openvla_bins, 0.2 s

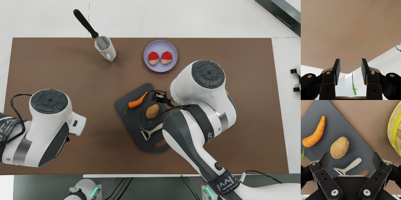R 73 14 600, -13 18 97, 97 20 9, 86. L -398 138 568, -49 40 78, 52 85 -11, 38. Camera 746, 0 -12 -99

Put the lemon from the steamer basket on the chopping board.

156 118 128 146 120 86 251 128 128 128 128 128 128 110
